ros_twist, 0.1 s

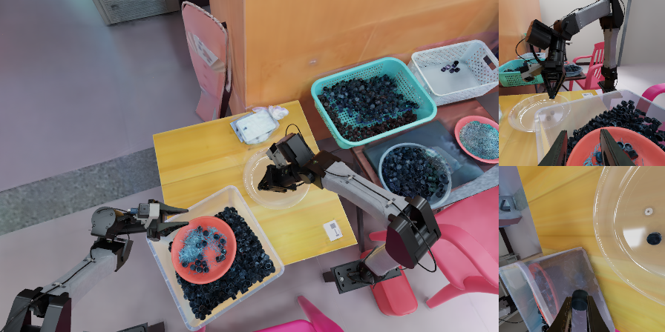R 320 -146 107, 12 62 -77, -15 -76 -64, 15. L 266 95 188, -17 -99 2, -99 17 3, 32. Camera 51 -28 966, 37 -10 -92, -26 -96 0

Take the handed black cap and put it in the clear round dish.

right_twist: {linear: {x: 0.060, y: -0.075, z: -0.110}, angular: {x: -0.68, y: 0.07, z: -0.04}}
right_gripper: {position: 0.010}
left_twist: {linear: {x: 0.004, y: -0.002, z: -0.004}, angular: {x: 0.00, y: 0.00, z: 0.00}}
left_gripper: {position: 0.033}
